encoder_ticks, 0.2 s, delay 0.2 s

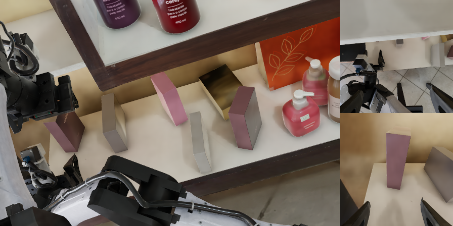R joints 70 156 121 1 68 27, 361 337 51, 98 -4 -21, -2 -100 9, 69. L joints 13 77 100 -85 7 10, 274 224 310, 48 -1 -88, 2 -100 2, 92. Camera -298 -117 850, 67 16 -73, -6 -96 -27
2841,3823,3420,2059,2827,2359,69,2196,2928,3185,1078,2127,2167,92

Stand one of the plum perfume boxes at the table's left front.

2844,3807,3433,2067,2844,2369,69,2196,2928,3185,1078,2127,2167,92
